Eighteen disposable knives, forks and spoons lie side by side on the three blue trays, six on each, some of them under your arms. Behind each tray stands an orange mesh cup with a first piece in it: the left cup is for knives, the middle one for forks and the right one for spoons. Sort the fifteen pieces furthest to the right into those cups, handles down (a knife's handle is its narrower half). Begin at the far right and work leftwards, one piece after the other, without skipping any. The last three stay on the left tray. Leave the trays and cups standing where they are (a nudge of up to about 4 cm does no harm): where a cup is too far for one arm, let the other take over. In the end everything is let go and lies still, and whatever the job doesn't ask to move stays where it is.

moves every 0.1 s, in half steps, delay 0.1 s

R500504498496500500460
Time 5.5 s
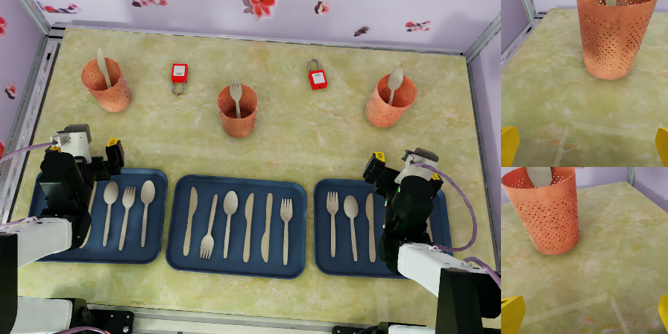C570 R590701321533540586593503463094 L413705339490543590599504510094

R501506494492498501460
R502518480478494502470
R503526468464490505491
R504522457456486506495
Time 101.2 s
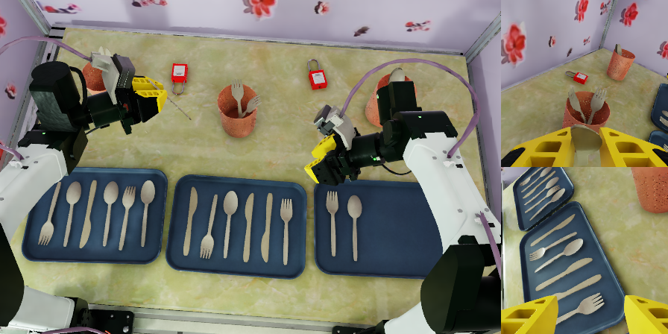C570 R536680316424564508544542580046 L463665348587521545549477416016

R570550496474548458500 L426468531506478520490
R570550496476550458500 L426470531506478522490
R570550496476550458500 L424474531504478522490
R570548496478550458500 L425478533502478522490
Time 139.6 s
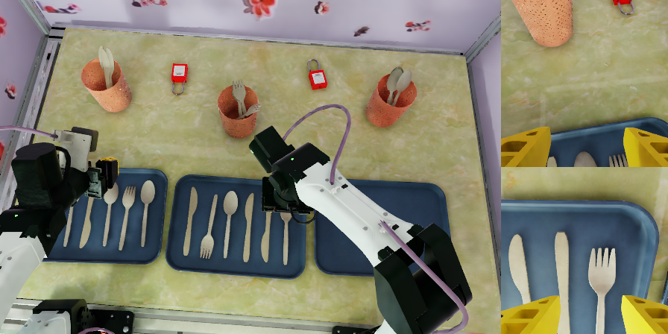C570 R524705300500600504600500494043 L424694324516567572598498480050

R517490490491502495500
R517490490491502495500
R517490490491502495500
R515492491493502495500
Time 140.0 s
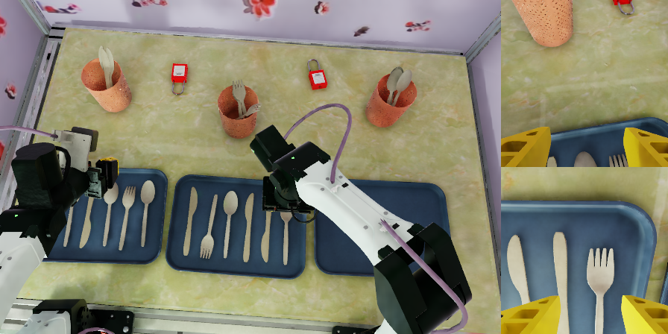C570 R524704300501600504600499494043 L424694324516567572598498480050

R511496489493500495500
R507500491496500496500
R504500496
hold
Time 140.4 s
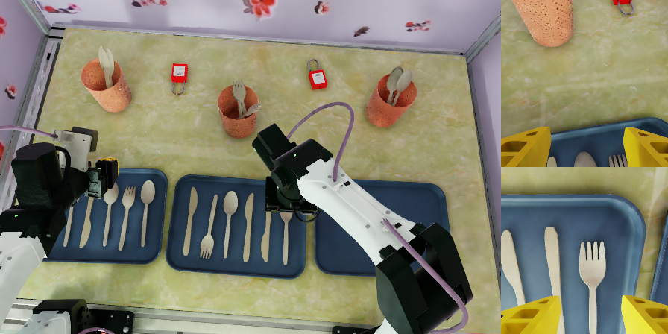C570 R526703299503600501600497493043 L424694324516567572598498480050

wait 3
R500518500
R504538498
R504560498
R506576495
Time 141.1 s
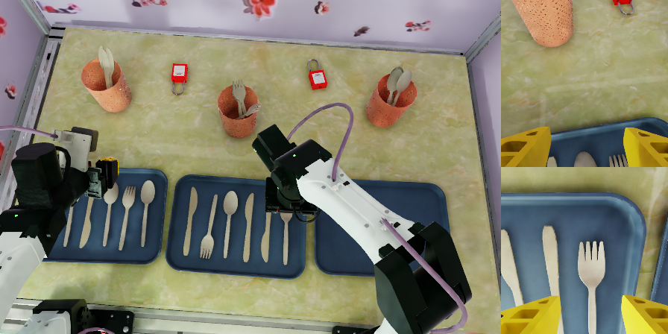C570 R526705299503600500600497493043 L424694324516567572598498480050

R502570500
R497554506
R495536509506500503500
R497528508506500503500
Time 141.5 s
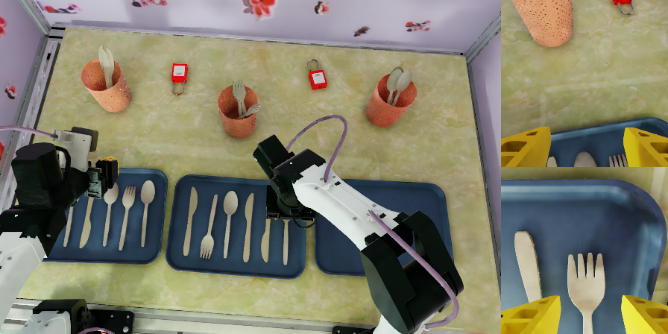C570 R527714298504600499600496493043 L424694324516567572598498480050

R500524502
R502524500
R502524498
R502522498
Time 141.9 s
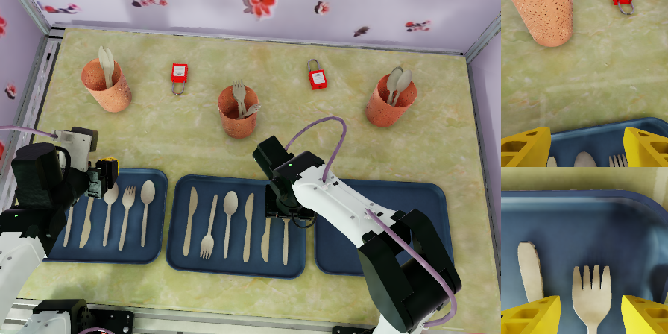C570 R526716299503600500600497493043 L424694324516567572598498480050

R504520496
R504518496
R504516496
R504514496
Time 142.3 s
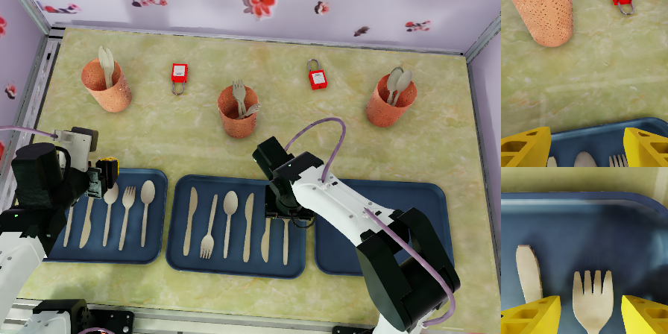C570 R526716299503600500600497493043 L424694324516567572598498480050

R504514496
R504514496
R505514493
R505514493
R505514493498500500460
